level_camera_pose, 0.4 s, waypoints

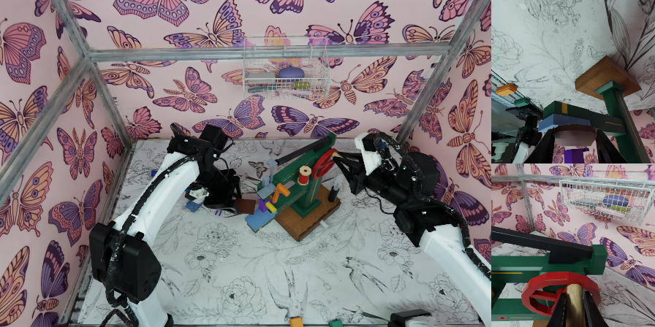R 233 556 473, -61 16 77, 78 -3 63, 15. L -36 659 405, 46 89 -2, 19 -8 98, 41. Camera 880, -1 77 64, 100 2 0
R558639368439516577578497563015 L491665351546589498519492598041

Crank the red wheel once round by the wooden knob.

R555639366438518576577500563000 L491665351545589498519492598030
